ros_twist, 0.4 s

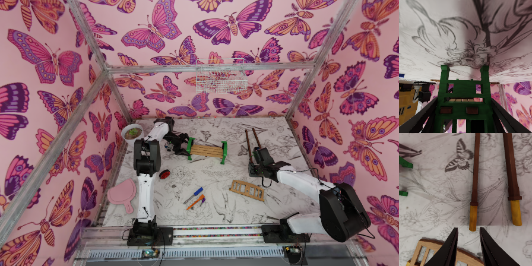R 295 -218 56, 48 2 -88, 0 -100 -3, 37. L 436 136 66, -11 -71 -70, 99 -16 0, 80. Camera -125 71 887, 64 0 -77, -2 -100 -2

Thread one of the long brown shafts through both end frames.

right_twist: {linear: {x: 0.000, y: 0.001, z: -0.001}, angular: {x: 0.01, y: 0.00, z: 0.01}}
right_gripper: {position: 0.036}
left_twist: {linear: {x: 0.000, y: 0.000, z: 0.000}, angular: {x: 0.00, y: 0.00, z: 0.00}}
left_gripper: {position: 0.039}
